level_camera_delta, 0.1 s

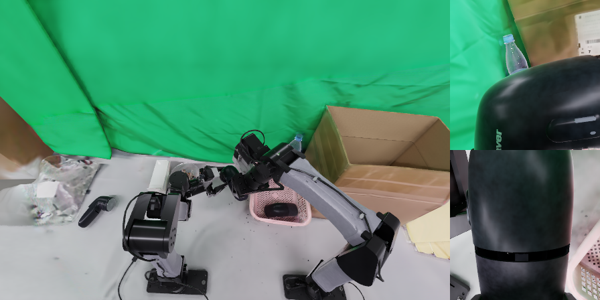R 63 604 313, -30 94 14, 90 23 38, 53. L 11 647 394, 92 0 39, 38 27 -89, 59. Camera 817, 1 78 63, 100 -1 0

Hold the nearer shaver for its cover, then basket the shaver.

R496493520509502503497 L513495478506514501490
